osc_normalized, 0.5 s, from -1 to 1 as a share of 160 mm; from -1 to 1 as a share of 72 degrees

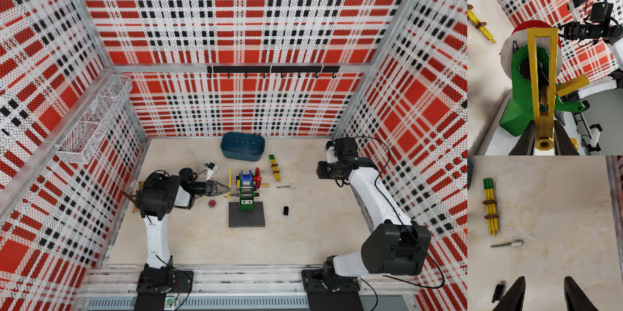R 365 -326 196, 52 -1 -85, -5 -100 -2, 39. L 331 77 116, -3 -100 -1, -49 0 87, 18. Camera -125 52 895, 64 0 -77, -1 -100 0

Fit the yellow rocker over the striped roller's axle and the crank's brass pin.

[0.000, 0.000, 0.000, 0.000, 0.000, 0.000, 0.14, 0.000, 0.000, -0.001, 0.000, 0.000, 0.000, 0.92]
